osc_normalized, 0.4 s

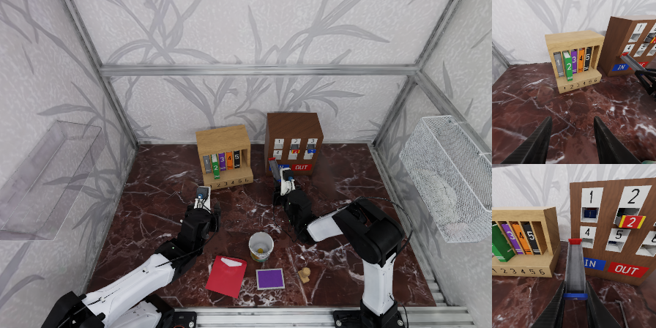R 450 -69 112, 96 24 -14, 24 -97 0, 28. L 315 177 164, 92 -11 -37, -12 -99 -1, 56. Camera -119 59 889, 64 0 -77, -1 -100 0

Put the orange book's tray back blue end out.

[0.015, 0.001, -0.001, 0.000, 0.000, 0.000, 1.00, 0.000, 0.001, 0.005, 0.006, 0.000, 0.005, -0.21]
